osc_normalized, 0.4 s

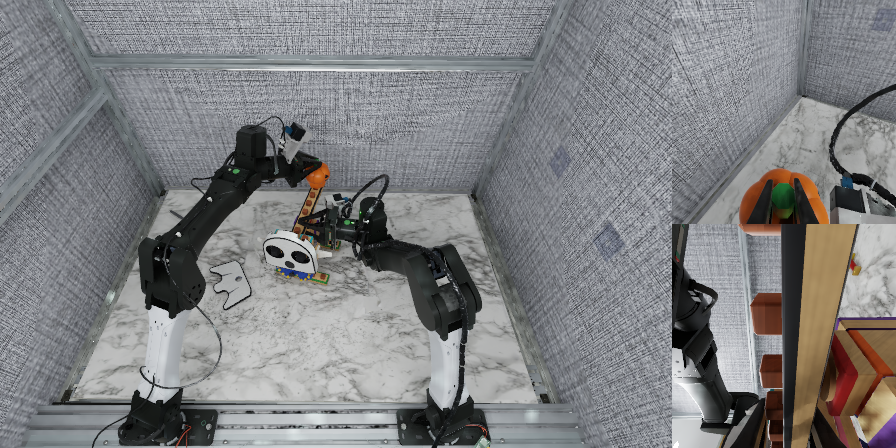R 419 18 209, 15 99 0, 0 -1 -100, 27. L 557 -12 298, 46 -85 -26, -88 -48 -1, 14. Camera -128 -60 869, 64 -1 -77, 0 -100 1

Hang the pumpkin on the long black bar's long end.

[0.000, 0.000, 0.000, 0.000, 0.000, 0.000, 1.00, 0.002, -0.002, -0.001, 0.008, 0.002, 0.001, 1.00]
